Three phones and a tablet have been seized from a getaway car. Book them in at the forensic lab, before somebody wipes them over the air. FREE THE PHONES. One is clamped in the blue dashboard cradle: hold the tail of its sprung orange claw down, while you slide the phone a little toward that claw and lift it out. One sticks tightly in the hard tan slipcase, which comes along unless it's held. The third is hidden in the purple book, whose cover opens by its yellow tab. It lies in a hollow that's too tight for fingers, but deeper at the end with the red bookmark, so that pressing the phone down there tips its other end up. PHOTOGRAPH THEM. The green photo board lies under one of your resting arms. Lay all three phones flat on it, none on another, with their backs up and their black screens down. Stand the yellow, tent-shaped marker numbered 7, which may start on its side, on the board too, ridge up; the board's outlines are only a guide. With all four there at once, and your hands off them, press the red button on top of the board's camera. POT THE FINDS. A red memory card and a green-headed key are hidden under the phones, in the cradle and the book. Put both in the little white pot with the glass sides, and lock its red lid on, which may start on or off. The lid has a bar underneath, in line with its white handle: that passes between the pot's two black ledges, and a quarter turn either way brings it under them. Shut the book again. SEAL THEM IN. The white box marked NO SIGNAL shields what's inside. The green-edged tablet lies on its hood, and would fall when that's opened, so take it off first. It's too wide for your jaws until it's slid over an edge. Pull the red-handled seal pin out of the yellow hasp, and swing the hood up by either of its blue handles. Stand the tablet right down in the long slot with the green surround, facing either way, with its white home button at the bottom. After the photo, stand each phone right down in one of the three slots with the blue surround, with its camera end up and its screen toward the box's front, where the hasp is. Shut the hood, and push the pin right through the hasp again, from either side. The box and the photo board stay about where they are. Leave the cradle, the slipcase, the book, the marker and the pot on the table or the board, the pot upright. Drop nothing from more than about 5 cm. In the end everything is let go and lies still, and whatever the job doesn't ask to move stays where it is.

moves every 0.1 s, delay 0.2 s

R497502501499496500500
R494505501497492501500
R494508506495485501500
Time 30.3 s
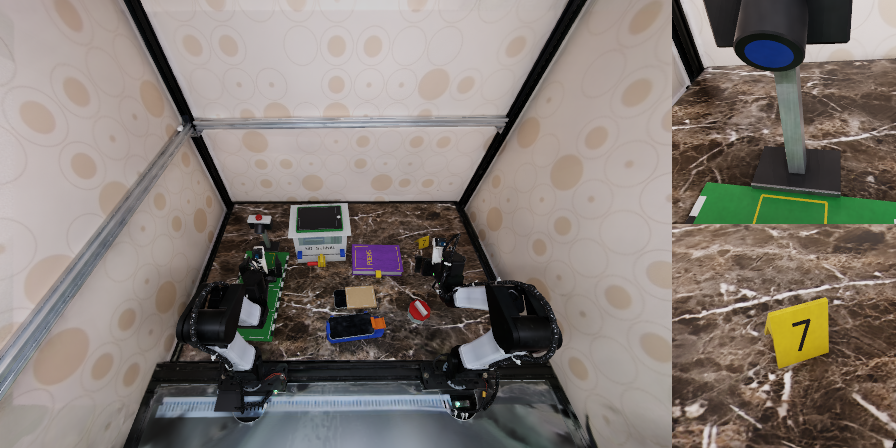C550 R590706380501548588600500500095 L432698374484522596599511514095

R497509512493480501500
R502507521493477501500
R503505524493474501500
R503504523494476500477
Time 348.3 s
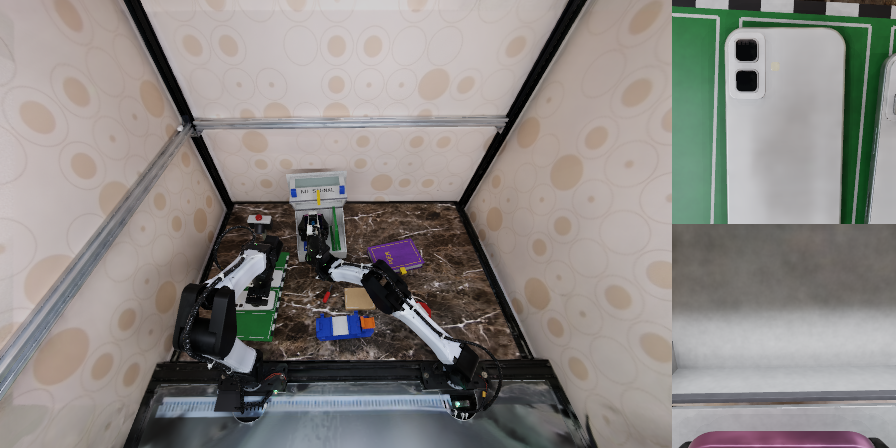C550 R477688416490488599599502511071 L432707341466594499499501600090

R499504501
R499503500
R499503500
R499503500
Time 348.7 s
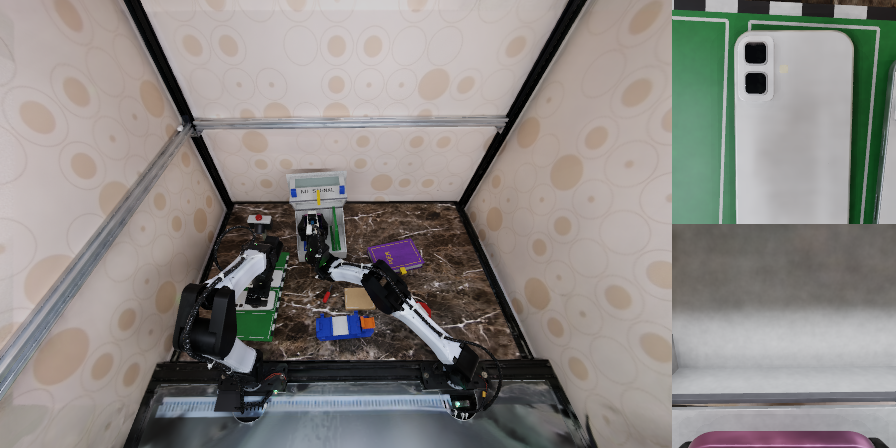C550 R476688416490489599599502510071 L432707340466594498499502600090

R499503500
R499503500
R499503500
R499503500
R499503500
R499503500500499500521 L501502504502500499500
R499503500500499500521 L501505508504501499500
R500501499500500500513 L498513510504501499500
R503493500 L495521509504501499500
R504491498 L491529503
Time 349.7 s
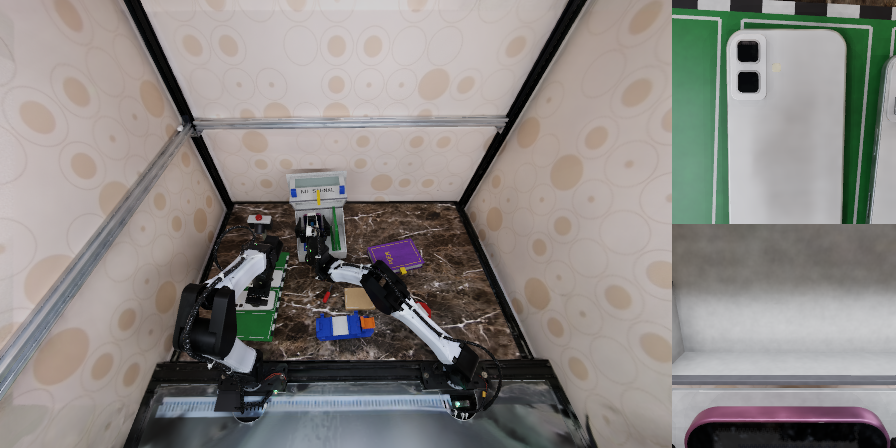C550 R475691416488490599599502513091 L432707342466594501500499600090

R504491496502502501500 L489534499
R505490490502502502500 L490531498499500500500
R507489484503503502500 L491528497498501500500
R506490476502503502500 L493521496498501500500
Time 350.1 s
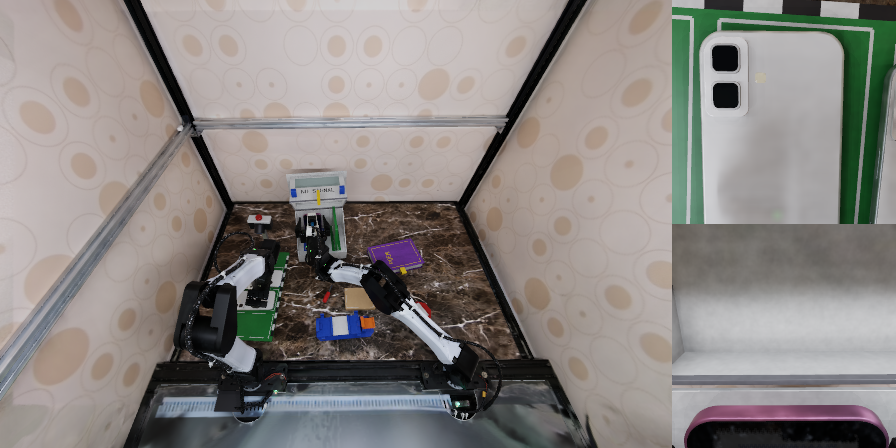C550 R475691416488489599599502513092 L430713342467594502499497600090

R504489470 L494518494497500500500
R496483467500498501500 L496513493497500500500
R491477466500494502500 L497511493497500500500
R483461471500488506500 L498509492497500500500
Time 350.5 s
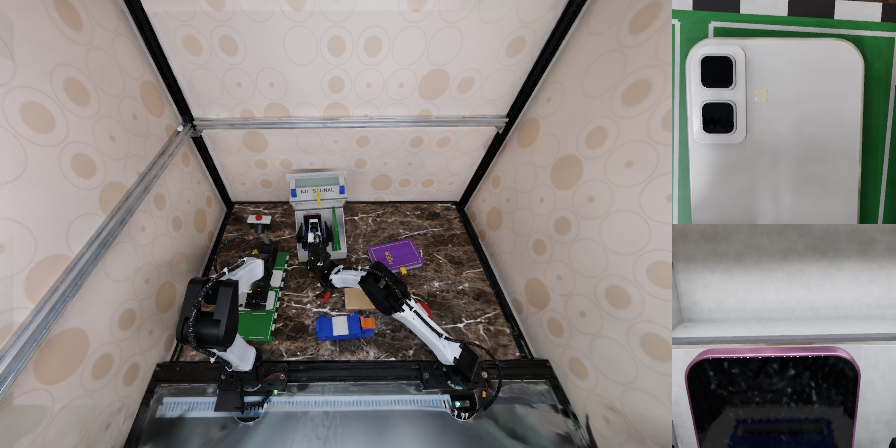C550 R477695410488490599599502512092 L428718342467594502500498600090

R477447475500483511500 L498508493497500500500
R475434480499480516500 L498508493497500500500
R477429480498478519500 L498508493497500500500
R482433479496478520500 L498508493497500500491
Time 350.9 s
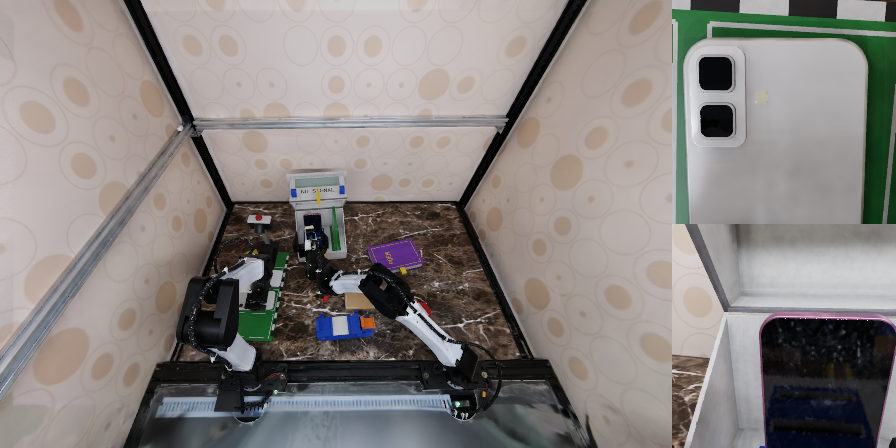C550 R472694402476495597597503524092 L428719342466594502500498600090

R486441477494478519500 L498506494497500500491
R492449477493478518500 L499503497498500500482
R497454477492478518500 L500501499499500500482
R502456477491479518500 L500501499500500500482
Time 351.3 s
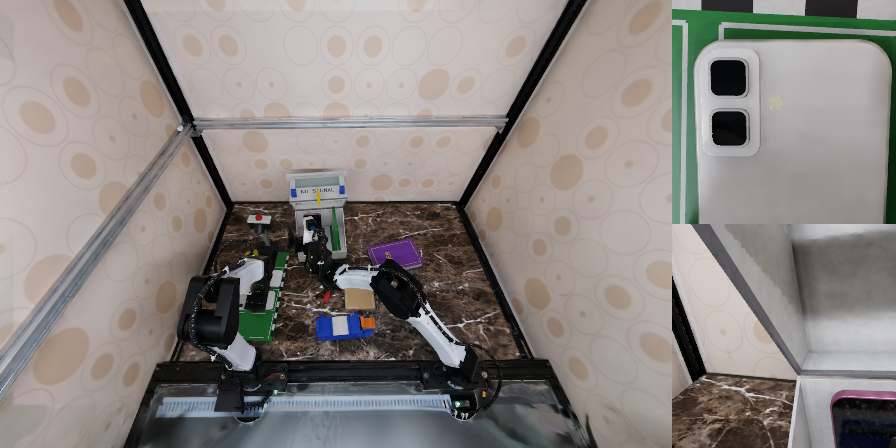C550 R466679397457494590588520543092 L428720340466594499500501600078

R505456476490479518500 L500501499500500500482
R511457478490480518500 L500500496498500500491
R513458478490480518500 L500499494497500500491
R515461477489480518500 L500492492496500500491
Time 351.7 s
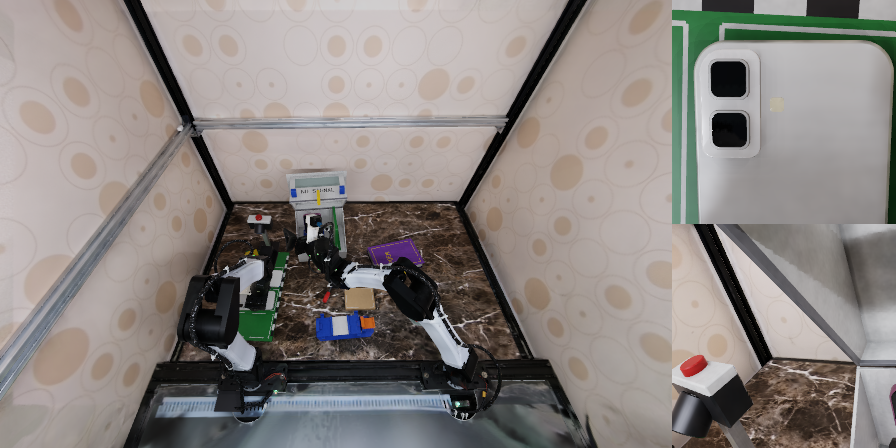C550 R464674389439498579573538557092 L427720340466594499500501600071

R515464476489480517500 L501485490496501499490
R517467475489479516500 L506475494499504497490
R518468474489479516500 L511466502504506495490
R517469477491482514500 L514466511510508493490
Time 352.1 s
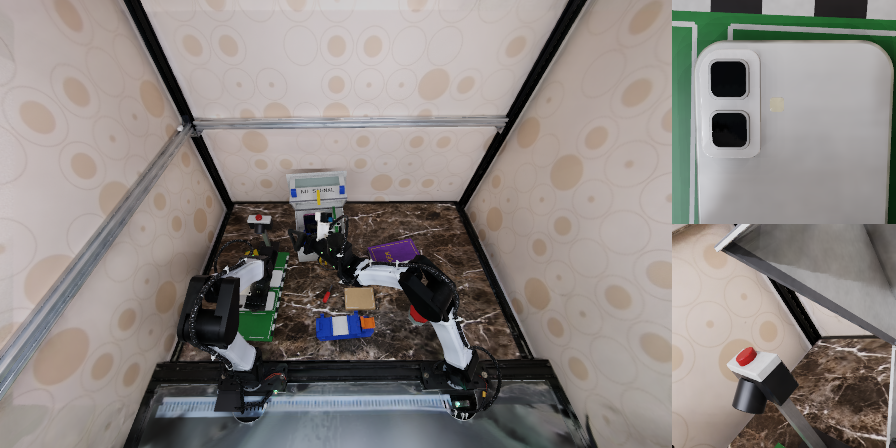C550 R468670384425500566555555562092 L428720339467594497500503600071

R515469480493485513500 L516470516512509493490
R513468482496487512500 L517476515512509493490
R513469484497489511500 L518480515512510493490
R518469483495487512500 L523478515515513491490
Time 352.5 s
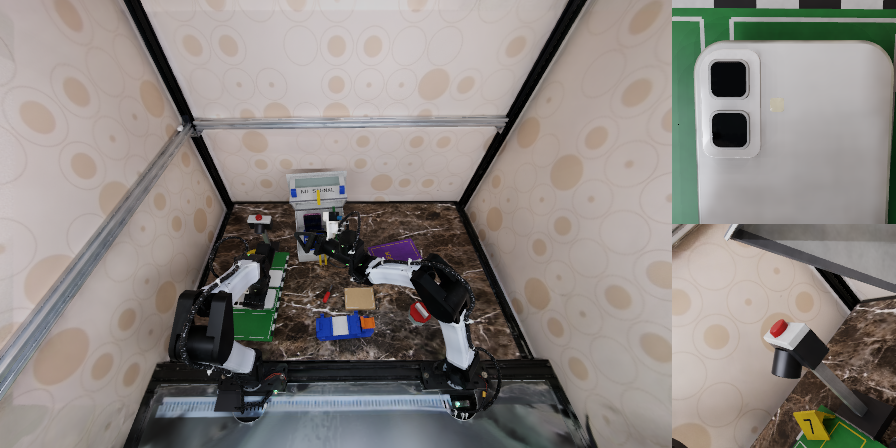C550 R472669378415502553539569561092 L430713340472596505506497600071

R522468481493484513500 L527476515518515489490
R526468479492482513500 L530475514519518488490
R527468478492481513500 L531475515520518487490
R526471477492479513500 L532475516521519486490
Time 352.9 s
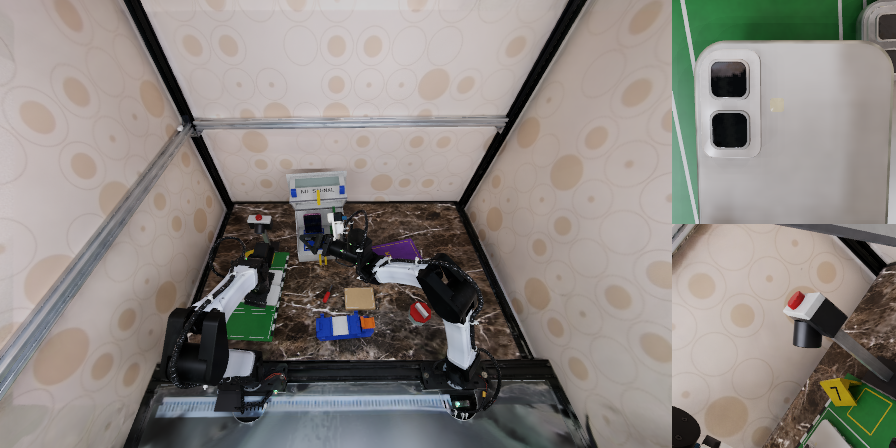C550 R476670375409503541527578556092 L435708341482597518516485598071

R525474476491478512500 L534474517522520486490
R525477478491478511500 L535471518523520486490
R526478478491478510500 L536469519523521485490
R526480479492477509500 L536467520524521485490
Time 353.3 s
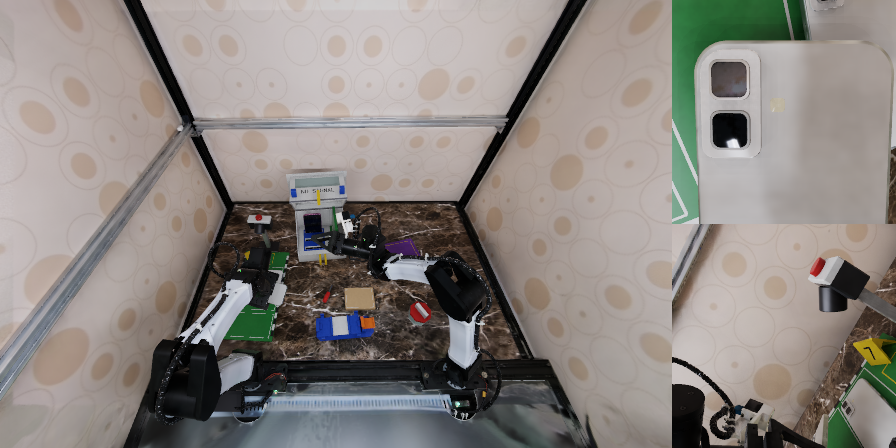C550 R483669371403500523511588546092 L443704342498594534528468591071

R526484481492477508500 L536466520525521485490
R525491484492477506500 L536464521526520485490
R524498487492477504500 L535461521527520484490
R521503493492479502500 L535458522528520484490
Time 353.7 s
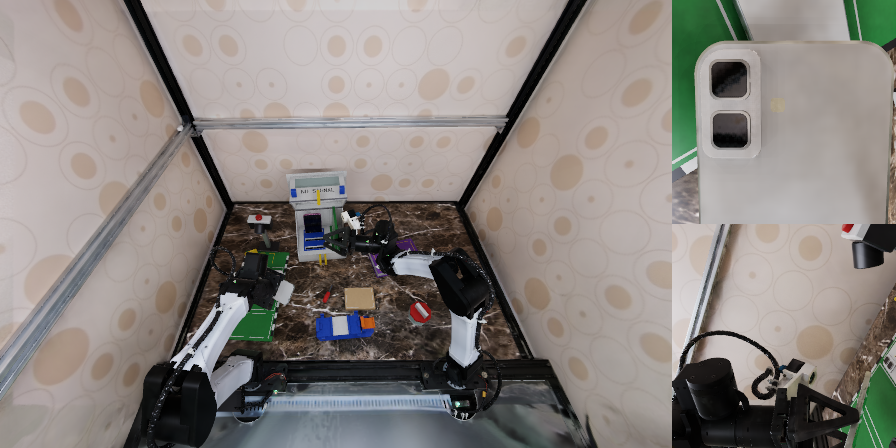C550 R491666368400494503496594534092 L451700343516587546537452579071

R519500499493481502500 L535455522530520484490
R514496503496487502500 L534453521531520484490
R510496505497491502500 L534451521531521484490
R506495504499496502500 L534448520532521484490
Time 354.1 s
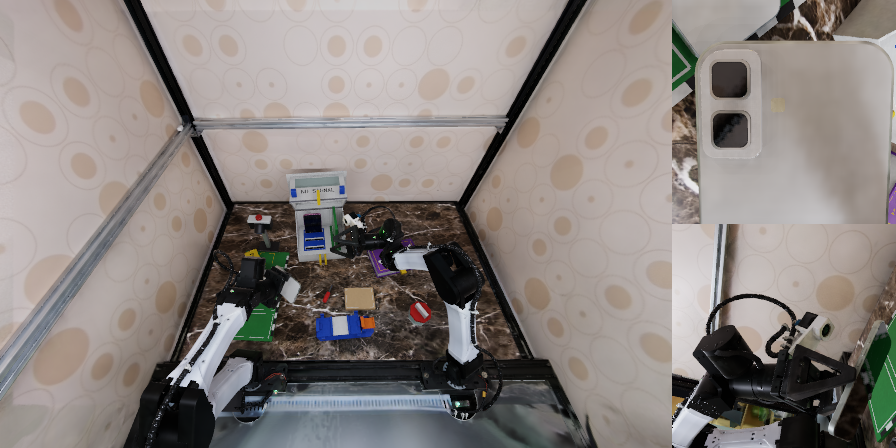C550 R497670367402493484489598519092 L458696345535576554541435564071

R503494505 L534445520533521484490
R502493504502502502500 L534443518535521484490
R502492505503503502500 L533441517536521484490
R502493505503503502500 L533439515537522484490
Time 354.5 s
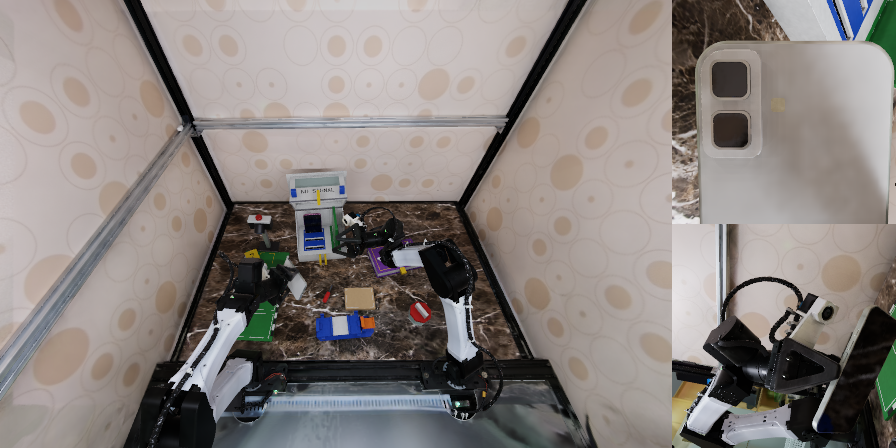C550 R499671368403492477489598513092 L466691347553562558540421547071

R502493505503503502500 L533437513537522485490
R502493505503503502500 L533438511536522485490
R502493505503503502500 L532438508536522485490
R502493504503503502500 L532440505535522485490
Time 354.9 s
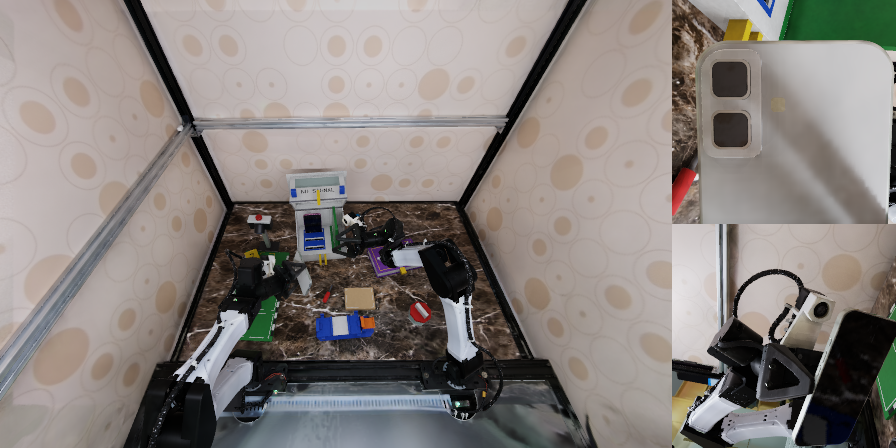C550 R499671368403492477489598513092 L473685350569543559535410525071

R501493504503503502500 L530442502534521485490
R500493503503502502500 L525446499530518488490
R500494502503502502500 L523448497529516489490
R500494501503501502500 L522451496527515490490
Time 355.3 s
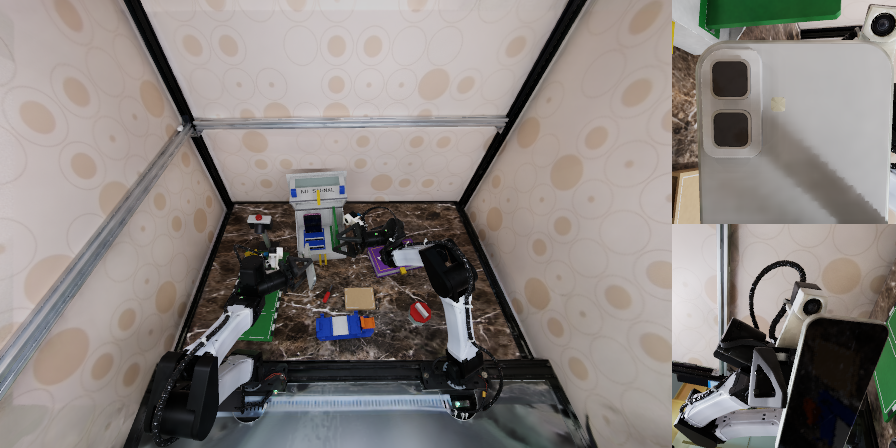C550 R499671369403491478488598513092 L480680352581525554526404506071

R500496500 L519457496524513491490
R500497500 L515464496520511493490
L512468496517509494490
L512471496515508495490
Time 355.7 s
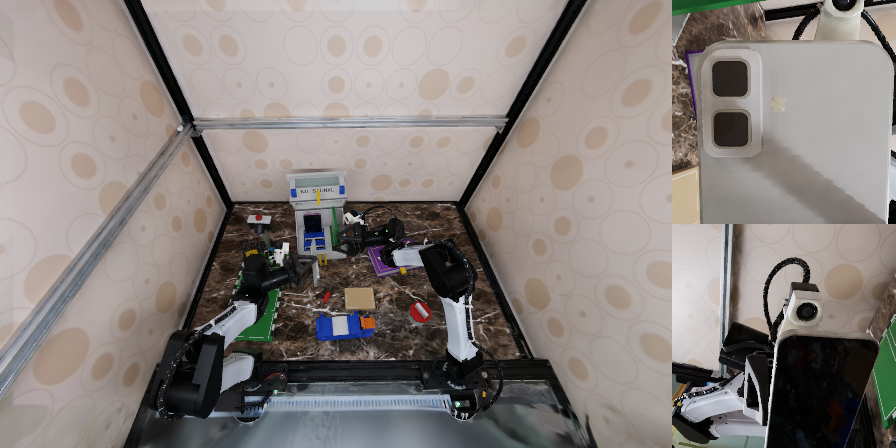C550 R499670369403490480487598516092 L484677353587514548519402495071

L510475496513507496490
L508478496511505497490
L507476496512505497490
L507475496512505497490
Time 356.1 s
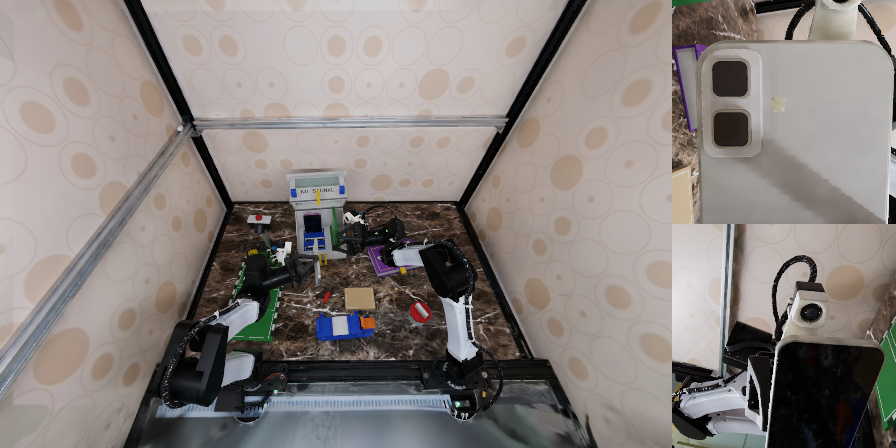C550 R499670369403490479487598517092 L485677354588512546517402493071

L507475496512505497490
L507474496513505497490
L507474496513505497490
L507474496513505497490
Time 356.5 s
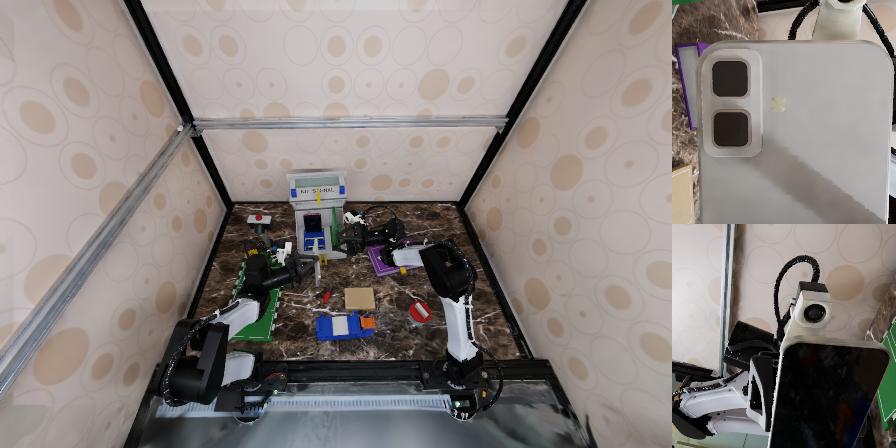C550 R499670369403490479487598517092 L485677354588512545517402494071

L506475497512504497490
L504478498511502498490
L502482500509501498490
L500485501507500499490
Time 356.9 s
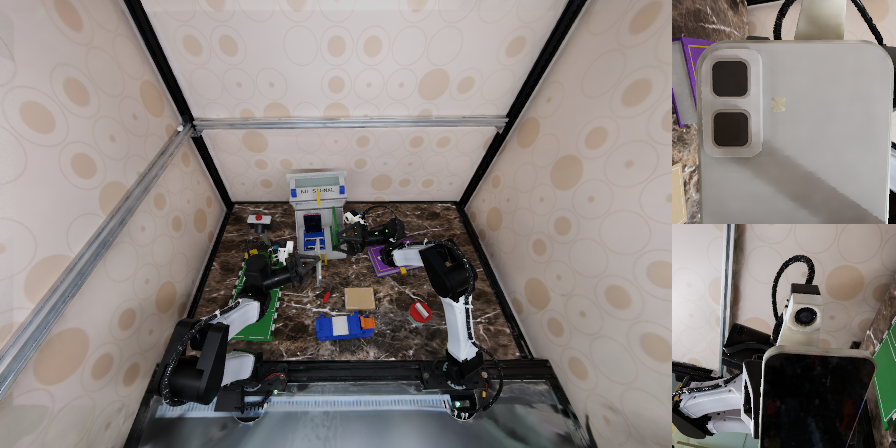C550 R499670370403490479487598517092 L487675352590509543515402490071

L499489501505500499490
L499493502503499500490
L499495503
L499498503
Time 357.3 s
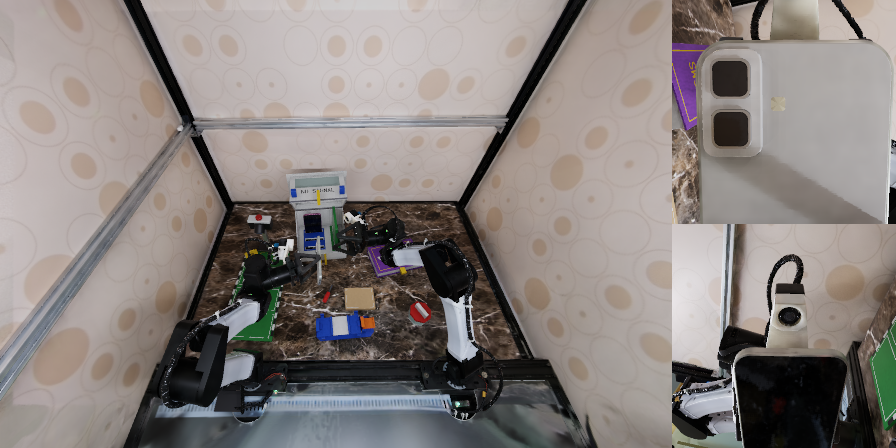C550 R499670370403490479487598516092 L487672352591505542513402484071

L499499503
L499500502
L499501502
L499501502
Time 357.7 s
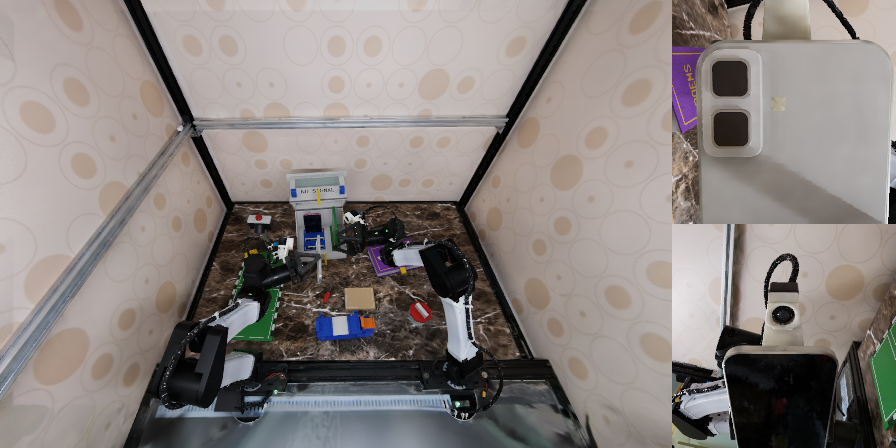C550 R499670370403490479487598516092 L487671352591505542513402482071

L499502502
L499503501
L500502501
hold
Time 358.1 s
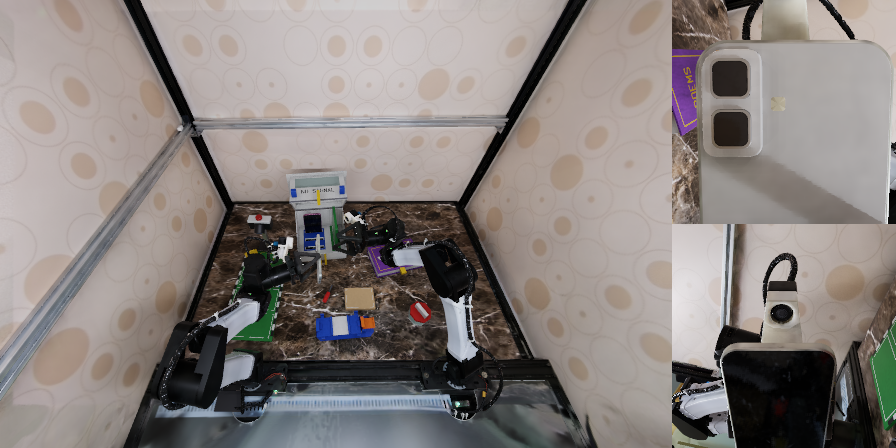C550 R499670370403490479487598516092 L487671352590505542513402482071

hold
hold
hold
hold
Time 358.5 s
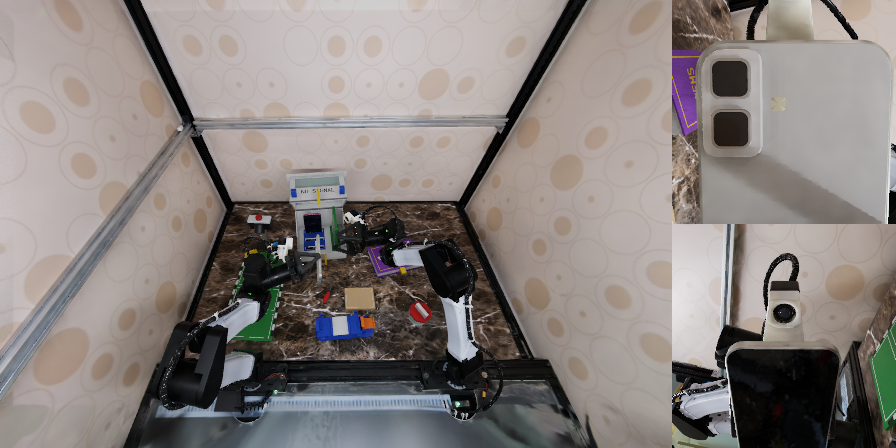C550 R499670370403490479487598516092 L487671353590505543514402483071

R497501500499500499500
R494502501498501499500
R485502499497502499500
R477502498497502499500
R469500495
R463499492
R466500492500501499500
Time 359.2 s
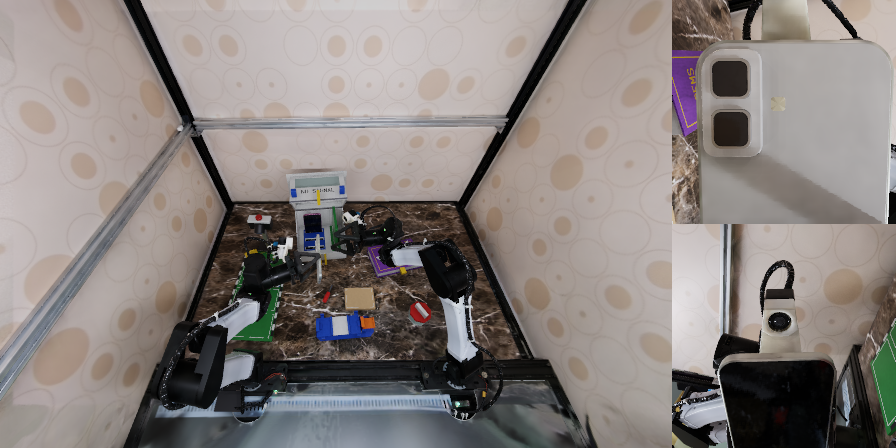C550 R496670370402490481488598514092 L487671353590505543514402483071

R470501493501501499500
R477503495
R481503496501500500500
R487505497
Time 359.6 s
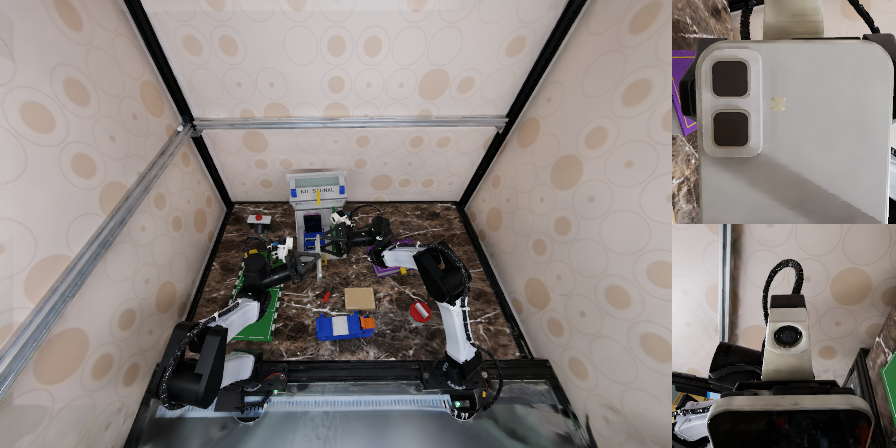C550 R487667367403490480487598514092 L487671353590505543514402483071

R490506497
R493509498
R494510498
R494510498
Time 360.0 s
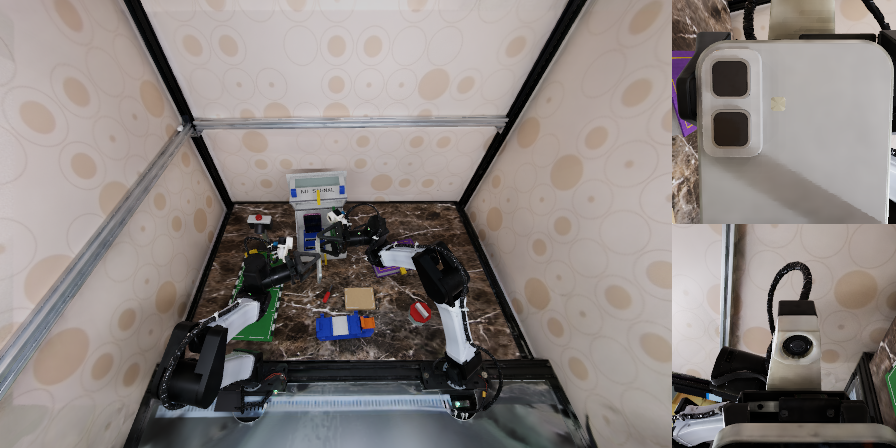C550 R484666366403490480486598516092 L487671353590505543514402483071

R494510498
R494510498500500499491
R495510498500499499491
R497507499500500499482
R499503500500500500482
R500500500500500500482
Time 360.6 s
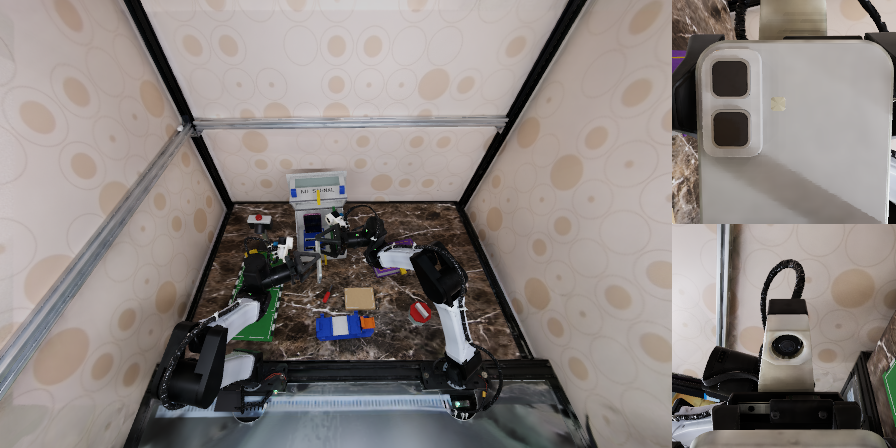C550 R483668366403490480487598515081 L487671353590505543514402483071

R500500500500500500482
R500500500500500500491
R500500500500500500491
R500500500500500500491
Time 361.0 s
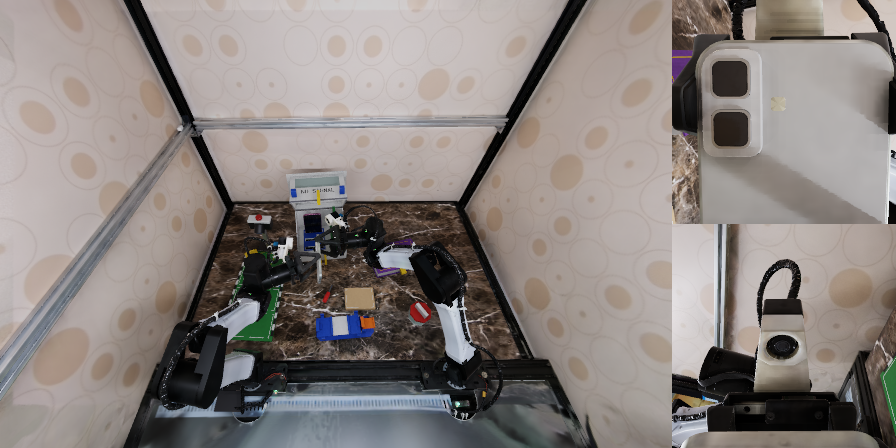C550 R482668366403490480487598515071 L487671353590505543514402483071

hold
L500500499500501500525
L500500499500501500525
L499502497499501500517
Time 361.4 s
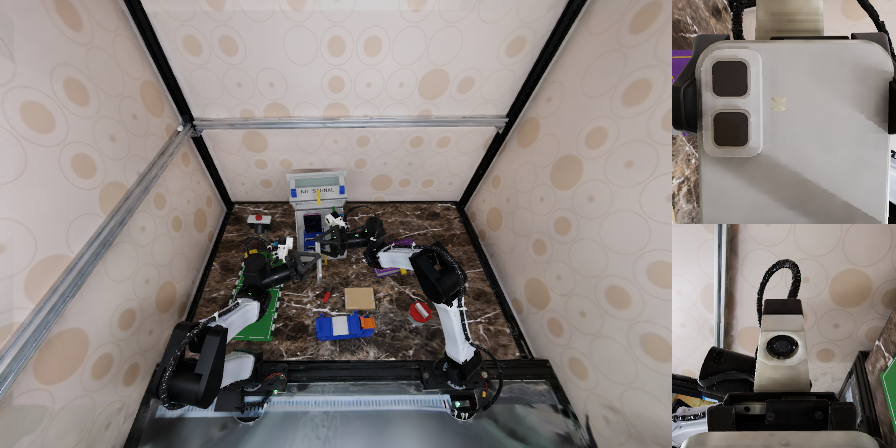C550 R482668366403491480487598515071 L487671353590505543514402483074

R501497499 L498505496497502500500
R501495499 L492508490496503500500
R501495499 L486509486495504500500
R500496500 L476510481494503501500
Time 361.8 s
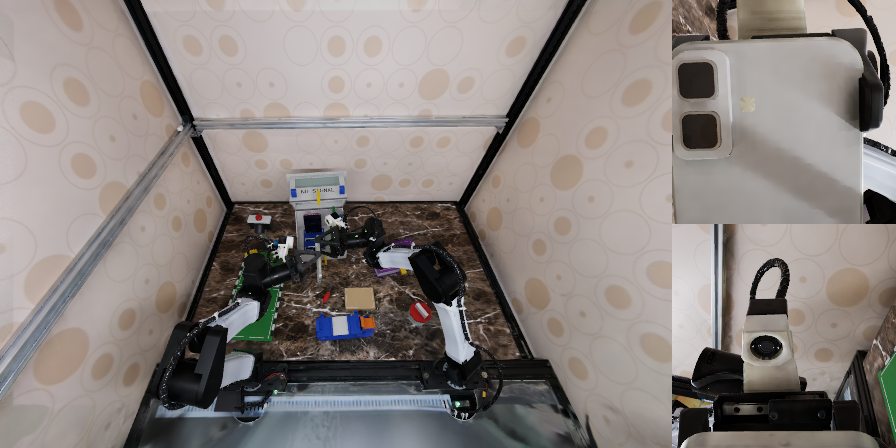C550 R482669366402491480488598515071 L487670352591504541513403481094

R500497500 L470513477492503501500
R499500503500503499490 L466521478488499501500
R499503506501506498490 L466530483483495500500
R498505507502508496490 L473534489480493500500
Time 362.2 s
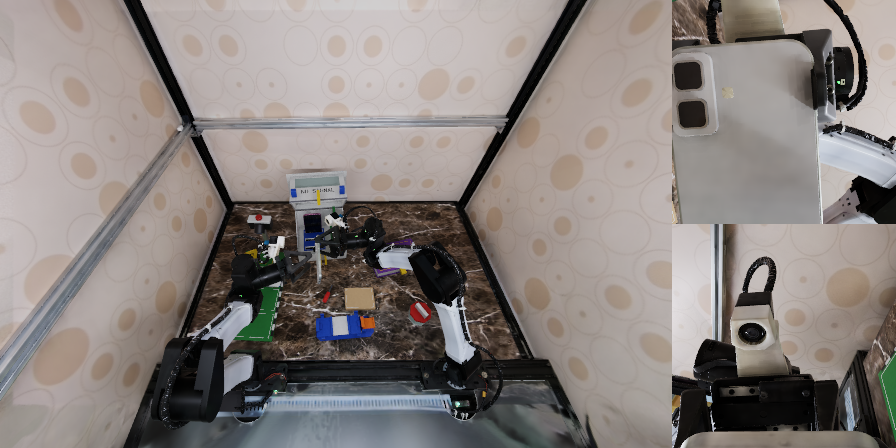C550 R482669366402491480488598515071 L479666350591503541513404477094

R499504506503510495490 L480533494480492499500
R499503504504511495490 L484531498480491499500
R500498503505511495490 L483530501481489499500
R501493503510514494490 L479527509479484499500
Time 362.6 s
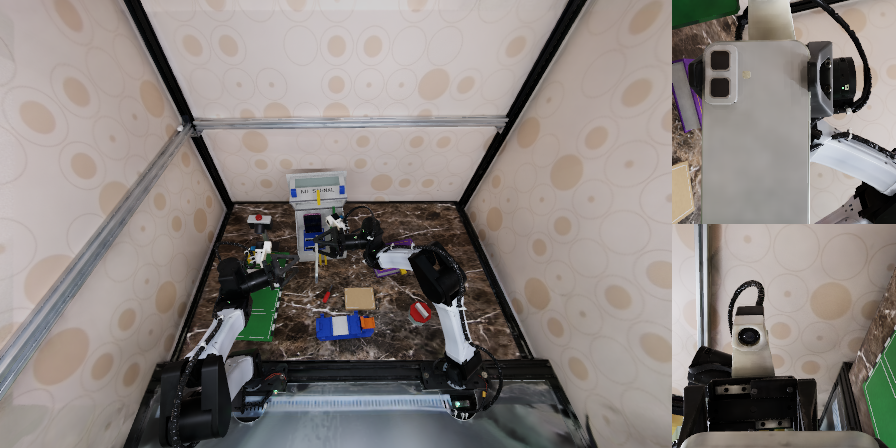C550 R481674369401496487494599515071 L471669348588507548515402485094

R501491504513517492490 L475523516478480499500
R502489503516519491490 L473519523476478499500
R502489503518519490490 L471512528476477499500
R502490503519519489490 L473512530476477498500
